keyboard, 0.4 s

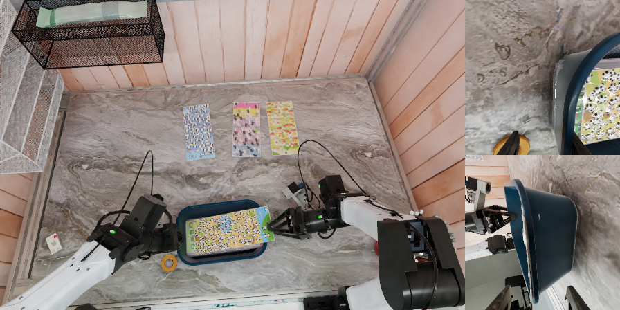R 105 790 160, -92 37 -11, 38 93 -2, 48. L -169 806 135, 32 93 16, 93 -34 12, 42. Camera 861, -1 90 44, 100 1 0

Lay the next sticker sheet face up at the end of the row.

R> f2 w2 i1 l1 x11
